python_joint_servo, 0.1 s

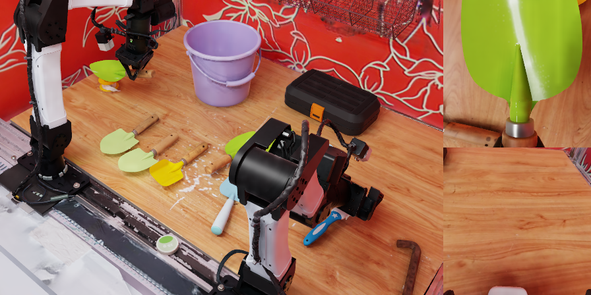R joints 5 83 17 39 16 -1, 351 -318 69, 88 -19 -44, -15 -98 13, 92. L joints -3 100 82 -74 -13 -107, 307 328 122, -1 22 -97, 97 25 4, 20. Camera -440 -563 856, 59 47 -66, 63 -78 1
right.servo_j([0.084, 1.452, 0.293, 0.677, 0.273, -0.012])
right.gripper.move(0.092)
left.servo_j([-0.052, 1.747, 1.428, -1.292, -0.227, -1.862])
left.gripper.move(0.020)

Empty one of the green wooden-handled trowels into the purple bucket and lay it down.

left.servo_j([0.012, 1.769, 1.344, -1.260, -0.312, -1.966])
left.gripper.move(0.009)
